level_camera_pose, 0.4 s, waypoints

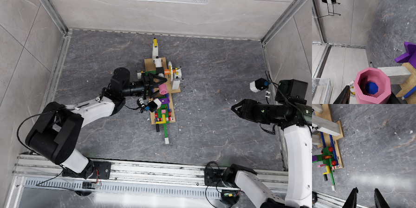R 319 632 211, -34 85 39, 90 41 -12, 27. L 38 660 329, 95 18 25, -13 97 -22, 45. Camera 829, 1 94 34, 100 -1 0
R580658303466585539590541488027 L510665332595518525487597478045

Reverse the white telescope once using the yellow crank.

L508659333594522524491588453046
